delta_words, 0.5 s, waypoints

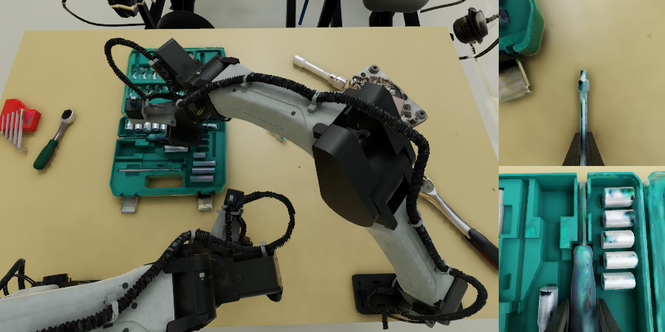R -167 530 265, -54 84 -2, -3 0 100, 27. L -37 540 43, 9 90 43, 97 1 -24, 6. Camera 554, 1 94 34, 100 -1 0

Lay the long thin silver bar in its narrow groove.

R up 25 tipaway 1 close 1 L right 2 up 2 tipaway 0 close 6
